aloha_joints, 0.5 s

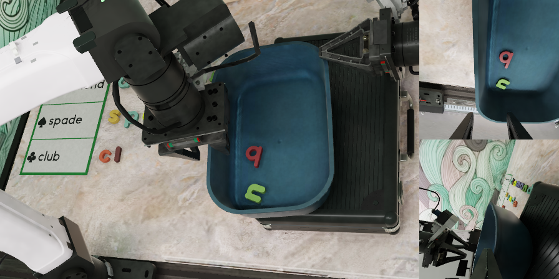R joints 15 115 42 65 -75 68, 320 -48 132, -1 100 -4, 24 -3 -97, 0. L joints -52 91 82 -82 5 -63, 157 83 170, -9 -3 -100, 19 -98 1, 37. Camera -121 -205 779, 40 40 -83, 17 -92 -36
[-0.911, 1.595, 1.428, -1.429, 0.079, -1.101, 0.39, 0.260, 2.015, 0.735, 1.137, -1.312, 1.193, 0.00]

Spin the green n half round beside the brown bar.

[-1.020, 1.730, 1.422, -1.326, 0.090, -0.818, 0.38, 0.260, 2.015, 0.735, 1.137, -1.312, 1.193, 0.00]
